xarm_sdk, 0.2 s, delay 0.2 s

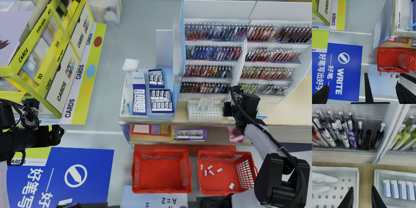R 458 -399 117, 75 -7 -65, -5 -100 4, 23. L 273 356 308, 49 -1 -87, 0 -100 1, 92. Camera 47 -8 871, 49 -3 -87, -5 -100 0
right.set_servo_cartesian([458.4, -398.5, 116.9, 176.3, -49.1, -0.3])
right.set_gripper_position(217)
left.set_servo_cartesian([273.1, 356.2, 307.5, 179.3, -29.4, 0.3])
left.set_gripper_position(850)

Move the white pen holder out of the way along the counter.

right.set_servo_cartesian([458.7, -393.8, 112.2, 177.6, -48.8, -0.7])
right.set_gripper_position(212)
